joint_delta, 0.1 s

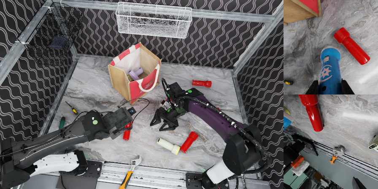R joints 34 96 76 -65 -40 38, 200 -40 154, -32 57 -76, -14 -82 -55, 57. L joints -55 64 55 -61 -23 -2, 190 150 172, 51 -3 -86, -65 -67 -36, 33. Camera -85 20 884, 53 4 -85, 11 -99 2

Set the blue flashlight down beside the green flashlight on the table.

R510449428555598384501 L597540554410590490479
